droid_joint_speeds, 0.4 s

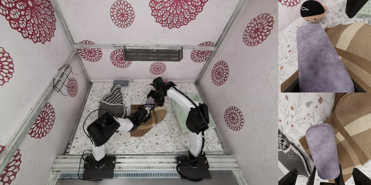R joints 27 117 107 -61 -10 62, 398 -60 158, 20 29 -94, -49 -80 -35, 88. L joints -48 105 46 27 -18 13, 350 -7 86, 77 -40 -50, -60 -72 -35, 65. Camera -131 63 902, 64 -1 -77, 0 -100 2

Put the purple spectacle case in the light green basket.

[-0.02, 0.19, 0.17, 0.02, -0.01, -0.37, 0.04, -0.01, 0.00, -0.01, 0.02, -0.02, -0.01, 0.73]
